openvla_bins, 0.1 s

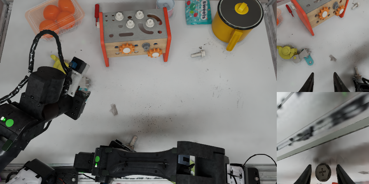R -38 205 833, 20 1 98, -84 -51 18, 43. L -161 -1 685, 32 -25 91, 86 48 -17, 32. Camera 876, 1 -33 -94

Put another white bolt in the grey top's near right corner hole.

128 128 128 128 128 128 0 128 128 128 128 128 128 88
